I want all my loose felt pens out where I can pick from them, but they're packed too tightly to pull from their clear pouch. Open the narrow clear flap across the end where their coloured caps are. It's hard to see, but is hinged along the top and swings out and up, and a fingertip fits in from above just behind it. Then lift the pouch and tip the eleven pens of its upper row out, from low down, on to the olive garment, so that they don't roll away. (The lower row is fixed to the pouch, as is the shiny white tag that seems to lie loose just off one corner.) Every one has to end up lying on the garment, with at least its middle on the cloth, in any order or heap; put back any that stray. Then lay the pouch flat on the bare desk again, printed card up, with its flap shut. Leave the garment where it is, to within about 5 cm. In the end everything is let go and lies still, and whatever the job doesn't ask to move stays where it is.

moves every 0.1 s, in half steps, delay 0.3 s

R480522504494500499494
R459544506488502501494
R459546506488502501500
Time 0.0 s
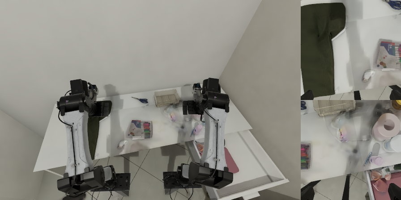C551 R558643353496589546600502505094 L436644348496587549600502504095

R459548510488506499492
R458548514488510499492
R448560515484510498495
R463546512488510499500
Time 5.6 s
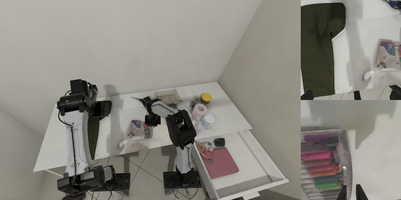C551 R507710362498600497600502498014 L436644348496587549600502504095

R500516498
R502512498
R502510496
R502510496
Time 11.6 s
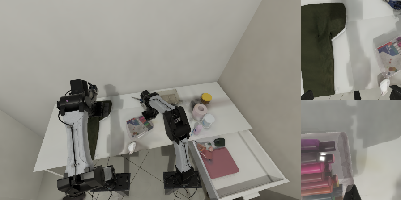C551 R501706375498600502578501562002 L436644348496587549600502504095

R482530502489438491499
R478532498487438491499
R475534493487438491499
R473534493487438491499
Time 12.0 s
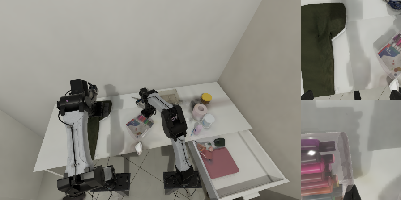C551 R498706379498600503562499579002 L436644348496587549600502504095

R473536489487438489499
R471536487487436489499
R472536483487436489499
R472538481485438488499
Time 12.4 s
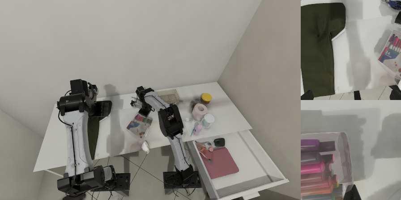C551 R492706382498600504534497594002 L436644348496587549600502504095

R472538479485438488499
R472540477485438486499
R475540471485438486499
R475542467485438486499
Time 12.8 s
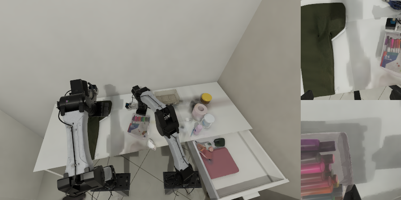C551 R485705383498600505505496600002 L436644348496587549600502504095

R475542465485438486499
R477544466485438486499
R475544463485438486499
R478544462485438484499
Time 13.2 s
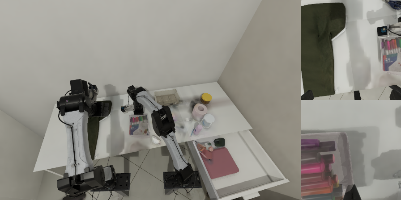C551 R480706382498600505480495598002 L436644348496587549600502504095

R480546458485438484499
R480546456485438484499
R485548452485438484499
R486548454487440485499
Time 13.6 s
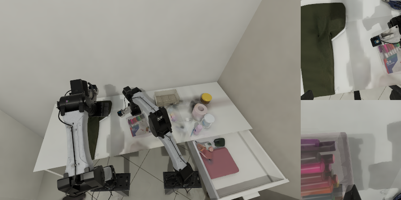C551 R474706380498600506453494588002 L436644348496587549600502504095

R489550453487440485499
R489552453487438485499
R491556451487438485499
R495558451487440485499
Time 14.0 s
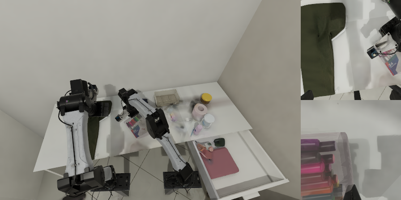C551 R469706376498600506431494572002 L436644348496587549600502504095

R504556458487454485499
R510554465489466485499
R513552473491474485499
R513554473491478485499
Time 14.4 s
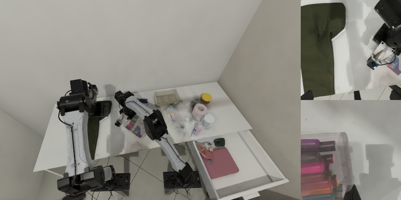C551 R466709371498600504414496551002 L436644348496587549600502504095

R513548475493480487499
R514548477493486487499
R516548479491490487499
R516542483493492487499
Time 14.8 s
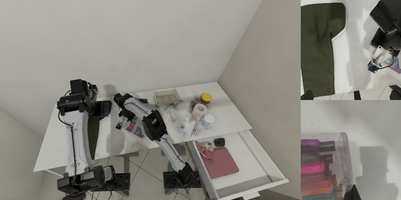C551 R465713370498600504409497541002 L436644348496587549600502504095

R518538484493494487499
R520538482493496487499
R522538478491496485514
R522534478491496485512
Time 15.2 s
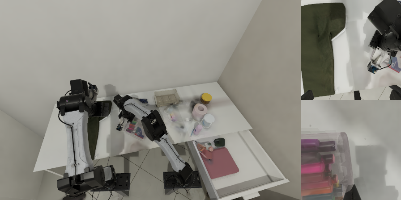C551 R464714370497600504408496539002 L436644348496587549600502504095

R520530480491496487509
R520530482491496487500
R520530482493496487500
R518528486493498489500
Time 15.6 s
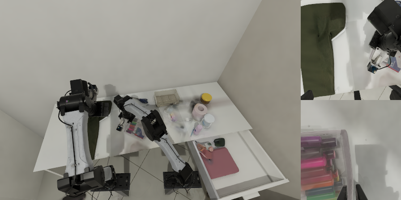C551 R465715369498600504408497539013 L436644348496587549600502504095

R513524489495498491500
R509518493497500494500
R509518493495500493500
R509518493495500493500
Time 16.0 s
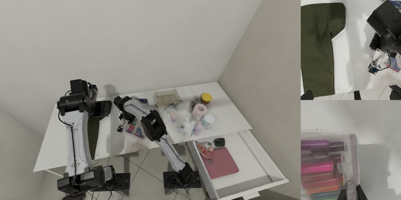C551 R466716368501600503407500538013 L436644348496587549600502504095

R507518493494500495500
R507518493496500496500
R507516495496500496500
R507516495
R505516494
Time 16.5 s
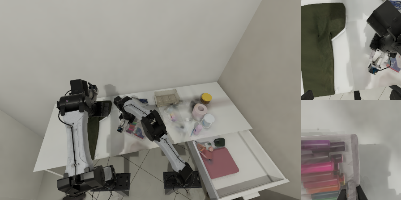C551 R466716368501600502407500538013 L436644348496587549600502504095

R505516494
R505516494
R505516494
R505516494
R505516494
R505516494
R505516494
R505494494
R505472494
R513444493496502500500
R519416494497506506500
R510414501503506510500
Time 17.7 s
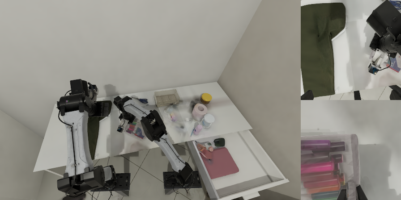C551 R466716368503600502407502538013 L436644348496587549600502504095

R524406504506516525507
R544394506506526539507
R537396514510526537500
R531396529516532546506
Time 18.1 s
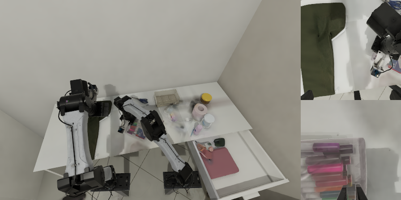C551 R470715364508600495408509537015 L436644348496587549600502504095

R523412530517534552506
R537422514513538556509
R540414522516542560507
R539406532520544562509
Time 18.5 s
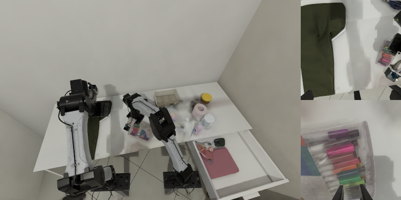C551 R482708361498600490413503549024 L436644348496587549600502504095

R535406534520542562506
R535408530518540562509
R538412526518540560507
R542412524518540558509
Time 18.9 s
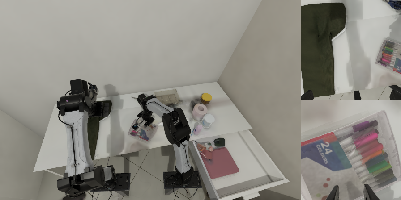C551 R497703358475597491428488569037 L436644348496587549600502504095

R544410524518540558506
R546408525519538556509 L511520507494504501495
R550410521519538556506 L521540514490508501495
R548414519519536552509 L532564523484512502491
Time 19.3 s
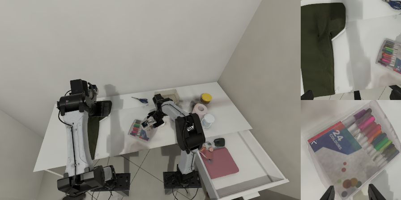C551 R508699356456590497448477582048 L436644348496587549600502504094

R544416518519532550506 L533578529480514502493
R530420521520526542500 L525564531485510505500
R530422519520524540506 L525562531485510505492
R537422516520524538506 L527564531487510505493
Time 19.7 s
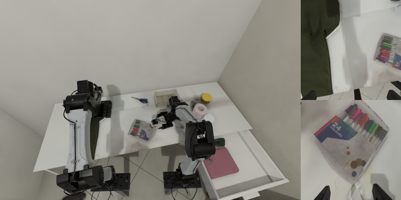C551 R519695356440580507471471591058 L442653351500592540600502495084

R535426514521522534500 L525560529487510505500
R519432514505532531500 L527568529485510505493
R499440512485540527500 L529568531485510505493
R493444513480542524500 L525562527485510505500
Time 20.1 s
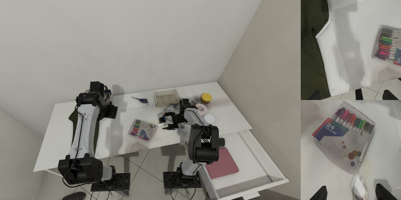C551 R526691356432571515488469594063 L447663355502595532599503487075

R494446516461556526500 L527566527483510504492
R496448516447568531500 L529568527483512504492
R496450516449568529500 L528564523485510505500
R496450518441574530500 L528570521483512504493
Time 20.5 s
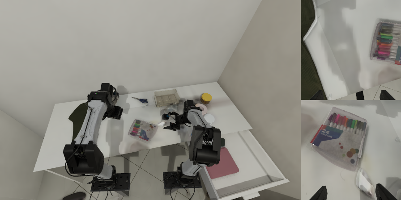C551 R526690356430569515506485599063 L451672359502597524598503481067

R496450518435578532500 L530572521481512504493
R496450518443572530500 L526564521483512504500
R496450518445570529500 L528564519483512504493
R496450520449566527500 L524552518486512503493
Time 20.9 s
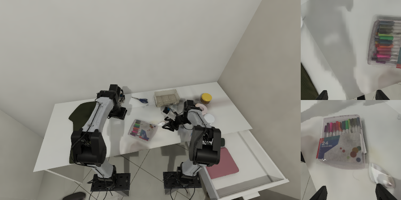C551 R525689356428568514542527587063 L457684363502599514596502474056

R496450520455562526500 L522544518488512503500
R496450520464554523500 L518536518490512503500
R498450522480540518500 L513520513496508502500
R498448522484538519500 L511514511496508502495
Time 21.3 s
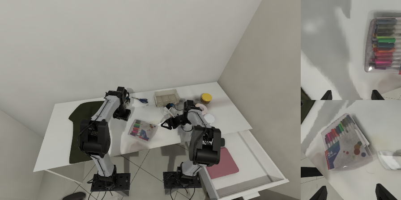C551 R525689357427567513562556556063 L461694366501600505595500469049

R498448522486536517500 L509512509496508502495
R498448522488536517500 L511516509494508501500
R498450522490534517500 L510518505494508501500
R498450522492532515500 L510516505494506501500
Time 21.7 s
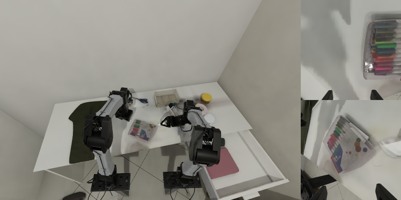C551 R525689357427567513567567532063 L463697368501600503594500466045

R498450524492530515500 L510514505494506501500
R498450524494530516500 L510514505494506501500
R498448524484538519500 L508510503496506502500
R498450524472548521500 L504504500496504502500
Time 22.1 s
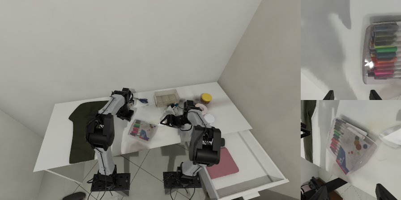C551 R525689357426566514567573511063 L464700369501600501593500464045

R498450524482540516500
R500450524497526512500
R500450524511516509500 L500502496
R500450524517510508500 L500502496
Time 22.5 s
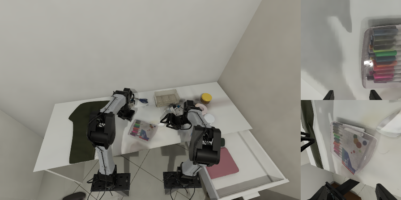C551 R526689358426565514564576487063 L465700370501600501593500464045

R499450526521506506500 L501502494
R499450526523504506500 L499500494
R500454522524502504500 L499500494
R502464520520502502500 L498500496
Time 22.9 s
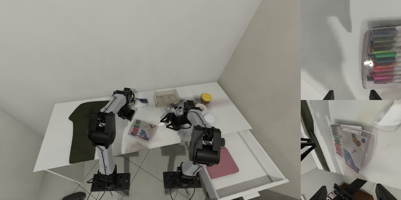C551 R525689358425565514562576479063 L465701370501600500593500463045

R502478516512502501500
R503490512506502501500
R503498506
hold
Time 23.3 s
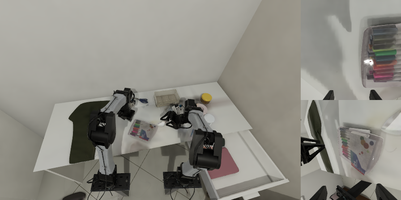C551 R525683360424562521560579485063 L465701369500600499593500462045

hold
hold
hold
L508516497500498500468
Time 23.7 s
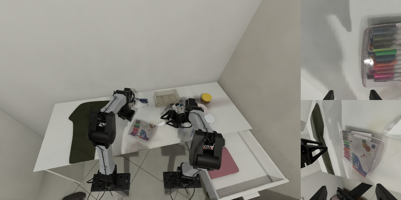C551 R526683360424561522559579485063 L465701369500600499593500462045

L519532494500496500468
L523546492500494500483
L521552492500492500500
L514546497502492500500
L510538501502490500500
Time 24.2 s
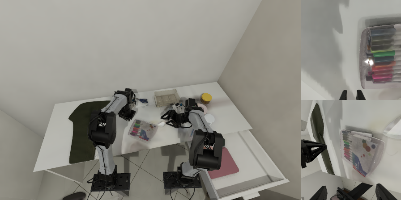C551 R526683360424561522559579485063 L468703368500600499592500461013

L508528501504492498500
L504526500502492500500
L500526498502494500500
L500526500
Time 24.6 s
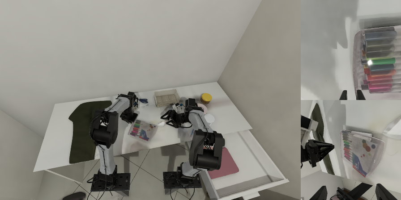C551 R526683360424561522559579485063 L470708368500600499593500463013

L500528498
L500528498
L500520498
L498516496
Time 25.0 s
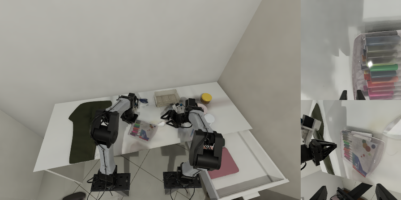C551 R526683360424561522559579485063 L470711368500600499593500463013

L498510496
L499510494
L499510494
L499510494
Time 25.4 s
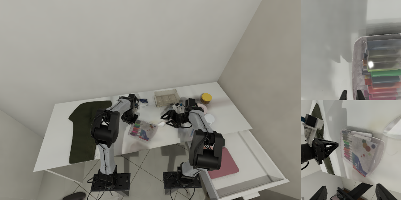C551 R526683360424561522559579485063 L470712368500600500593500463013

L498506496
hold
hold
hold
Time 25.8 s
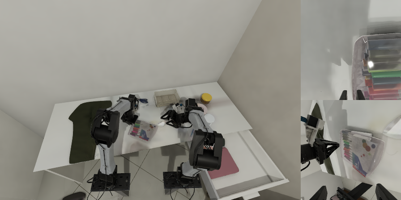C551 R526683360424561522559579485063 L470714367500600499594500465013

hold
hold
L500512498
L500524498
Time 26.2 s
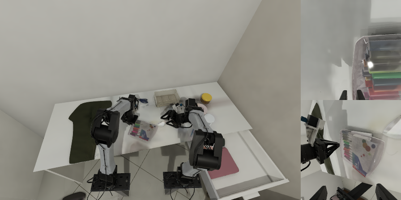C551 R526683360424561522559579485063 L470714368500600500594500465013

L500534500
L500538502
L501528506
L501516506
L500514502
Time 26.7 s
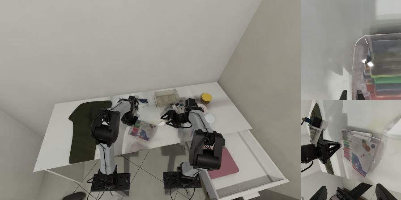C551 R526683360424561522560579485063 L470718367500600499594500465013

L500514502
L500514502500500500487
L500514502500500500487
L498514502
L498514502
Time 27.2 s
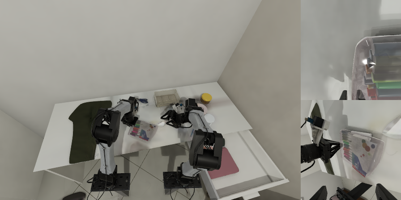C551 R526683360424561522560579485063 L470718367500600499594500465002

L498514502
L498514502
L498498502
L498482502
R488514501505498515500 L494462501498494498499
R478528500509498529500 L490442503498486496499
R468540497514498546500 L481432506499474492499
R464540500517498554500 L475428510501464486499
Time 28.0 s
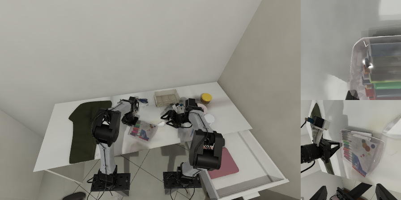C551 R526683361424561522559579485063 L470718367500600499594500465002

R471514509518498542500 L483438508503470486499
R472500515520498540500 L491438505504472484499
R474494516522500538500 L501436506506474482499
R475504508516498540500 L503434510508474479499
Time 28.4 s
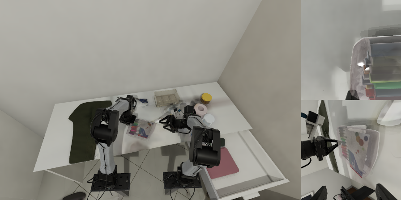C551 R521693359413544523542590488063 L464715367499600496598500480001

R480502504511498531500 L503436512508478481499
R481492508513498527500 L505438515510482483499
R483488506514498525500 L509440513510486483499
R484494502512496525500 L509440511510486483499
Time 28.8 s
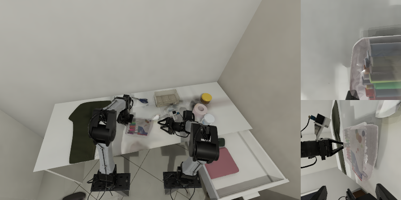C551 R519696360408530526529596492063 L462714366503600495600497491001

R482498500510496525500 L507440513510486483499
R482496498512494523500 L507440513510486485499
R480492496512494521500 L509440513510486485499
R484484498513494515500 L511442513510490485499
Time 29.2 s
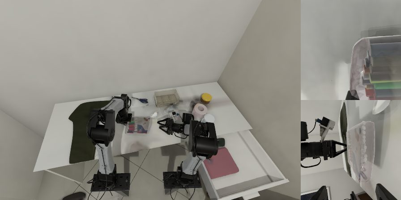C551 R518699360406520528519598494063 L461713366505600495600495498001

R488478497511494511500 L513442513512494485499
R490478497509494507500 L513444513511496487499
R491484493505494507500 L515444514511498487499
R491490489504494504500 L515444514511498487499
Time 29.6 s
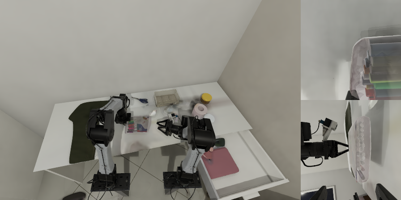C551 R517699361405514529513599497063 L460712366506600495600494502001

R491494489502494504500 L513452513509498489499
R493496489 L507468509507500493499
R495498491 L504490500
R499500494 L501506494
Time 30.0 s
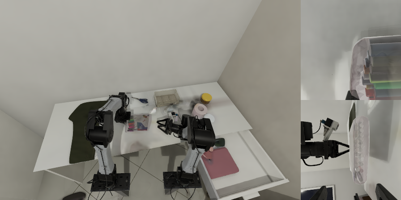C551 R517697361404511528511599500063 L462706368511599500599489502001

L500508496
L500506498
L498506500
L498506500
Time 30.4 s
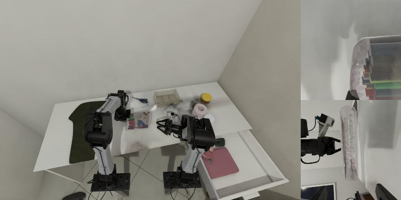C551 R516697360404510526511599500063 L462704368512599500599488502001

L498506500
L498506500
L498506500
L498506500
L498506500
R475502510 L498506498
R452506517 L498506498
R431508523 L500504500
